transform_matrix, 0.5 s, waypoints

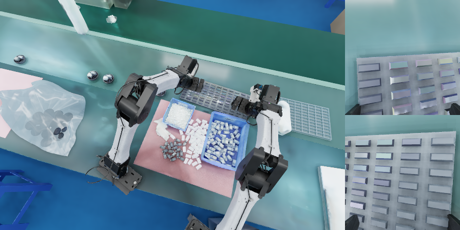R 581 -59 27, 36 37 -86, 31 -91 -27, 95. L 553 209 27, 56 -14 -82, 15 -95 27, 95. Camera 63 -7 798, 33 24 -91, 59 -81 0
right matrix: 0.881 0.309 0.359 0.581 0.169 -0.912 0.373 -0.059 0.443 -0.268 -0.856 0.027; gripper: 0.095
left matrix: 0.814 0.150 0.562 0.553 0.273 -0.952 -0.141 0.209 0.513 0.268 -0.815 0.027; gripper: 0.095

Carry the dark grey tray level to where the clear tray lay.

right matrix: 0.857 0.345 0.383 0.587 0.178 -0.895 0.408 -0.050 0.483 -0.282 -0.829 0.040; gripper: 0.094
left matrix: 0.794 0.111 0.597 0.561 0.262 -0.950 -0.171 0.201 0.548 0.292 -0.784 0.039
